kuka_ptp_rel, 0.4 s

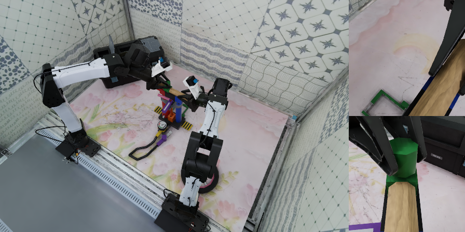R joints 14 104 87 -36 -67 -52, 372 -54 248, 0 95 -32, 100 -1 -1, 24. L joints -31 91 85 -31 19 14, 372 24 276, 47 -67 -57, -81 -58 2, 26. Camera -131 -339 964, 46 30 -84, 54 -84 0

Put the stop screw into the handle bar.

R: PTP_REL {A1 -0.03, A2 -0.12, A3 -0.24, A4 0.35, A5 0.43, A6 0.93}
R: GRIP(0.0)
L: PTP_REL {A1 4.62, A2 8.07, A3 11.38, A4 -12.45, A5 14.57, A6 16.53}
L: GRIP(0.0)
